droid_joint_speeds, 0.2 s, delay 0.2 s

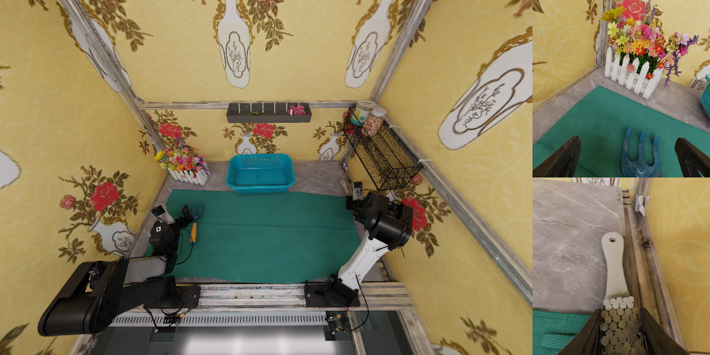R joints -34 122 55 32 -24 -23, 449 -525 24, 85 -8 -52, -3 -99 10, 34. L joints 2 74 2 60 -14 -14, 313 354 128, 94 27 -19, 31 -93 20, 92. Camera -60 -61 805, 64 0 -77, -1 -100 -1

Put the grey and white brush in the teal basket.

[0.11, -0.10, -0.16, 0.12, 0.10, 0.07, 1.00, 0.00, 0.00, 0.00, 0.00, 0.00, 0.00, 0.00]
